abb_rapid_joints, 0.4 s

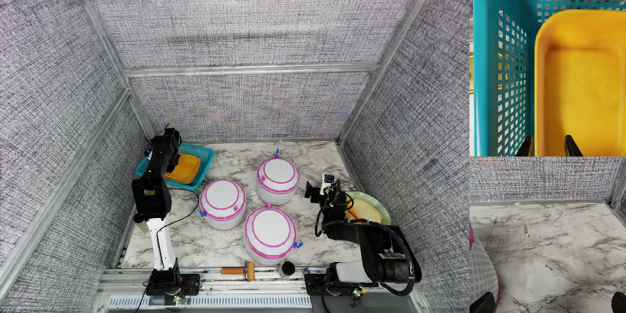R joints -1 84 18 51 2 1, 381 -322 118, 96 -6 -27, -6 -100 1, 91. L joints 4 128 121 -72 -21 -69, 474 400 128, 16 36 -92, 96 -27 6, 25. Camera -104 47 903, 64 2 -77, 0 -100 -2
T_ROB_R: MoveAbsJ [-1.4,83.8,17.9,50.9,1.7,0.9], vmax, fine, tool0;
T_ROB_R: g_MoveTo 90.8;
T_ROB_L: MoveAbsJ [4.1,128.0,121.2,-71.6,-21.2,-68.9], vmax, fine, tool0;
T_ROB_L: g_MoveTo 24.8;

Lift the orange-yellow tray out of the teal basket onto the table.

T_ROB_L: MoveAbsJ [4.2,128.2,120.7,-71.4,-21.7,-68.7], vmax, fine, tool0;
T_ROB_L: g_MoveTo 25.1;
